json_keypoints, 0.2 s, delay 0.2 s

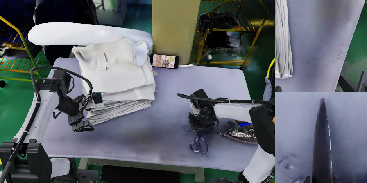R 292 -182 27, 29 6 -96, 26 -96 2, 23. L 191 268 191, 15 -48 -86, -94 -33 1, 91. Camera -297 34 948, 65 6 -76, 8 -100 -1
{"right": {"points": [257.3, -189.4, 141.7, 286.2, -161.2, 26.7, 297.4, -202.5, 27.3]}, "left": {"points": [172.7, 325.3, 294.6, 138.5, 249.6, 191.7, 243.7, 286.3, 190.0]}}

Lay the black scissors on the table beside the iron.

{"right": {"points": [275.5, -215.9, 152.9, 317.6, -206.3, 40.5, 317.9, -226.3, 40.6]}, "left": {"points": [172.7, 325.6, 294.8, 138.3, 249.8, 191.9, 243.8, 286.6, 190.2]}}
